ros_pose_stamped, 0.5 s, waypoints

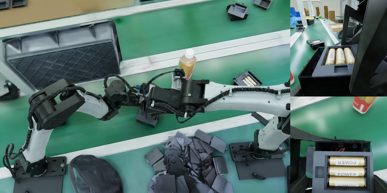R 169 -98 153, 47 3 -88, -11 -99 -10, 93. L 189 -75 117, -15 -99 -1, -99 15 1, 83. Camera -148 7 884, 43 -1 -90, -7 -100 -2
right_pose: {position: {x: 0.1691, y: -0.0983, z: 0.1529}, orientation: {x: -0.967, y: 0.067, z: -0.242, w: 0.034}}
right_gripper: {position: 0.0935}
left_pose: {position: {x: 0.1892, y: -0.0747, z: 0.1168}, orientation: {x: 0.466, y: -0.536, z: 0.456, w: 0.537}}
left_gripper: {position: 0.0829}

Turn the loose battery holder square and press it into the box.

right_pose: {position: {x: 0.1703, y: -0.1045, z: 0.1586}, orientation: {x: -0.964, y: 0.070, z: -0.256, w: 0.023}}
right_gripper: {position: 0.0940}
left_pose: {position: {x: 0.1893, y: -0.0747, z: 0.1167}, orientation: {x: 0.469, y: -0.534, z: 0.458, w: 0.535}}
left_gripper: {position: 0.0602}
